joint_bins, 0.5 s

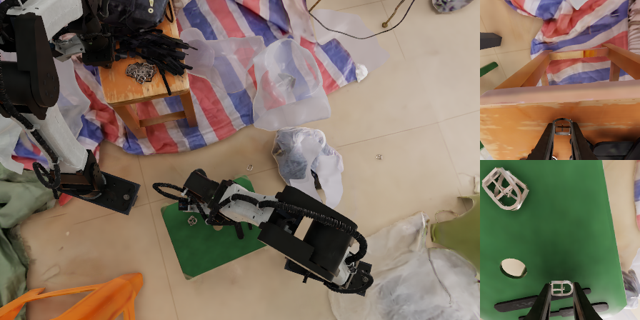R joints 79 118 54 -26 0 -30, 60 -11 303, 0 -1 -100, 95 32 0, 22. L joints 17 109 70 -54 0 -101, 310 402 408, -5 -1 -100, 89 46 -4, 18. Camera -4 4 1239, 22 -2 -98, 32 -94 9

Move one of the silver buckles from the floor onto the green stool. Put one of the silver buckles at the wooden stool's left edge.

129 131 129 131 128 124 0 128 130 129 128 128 124 0
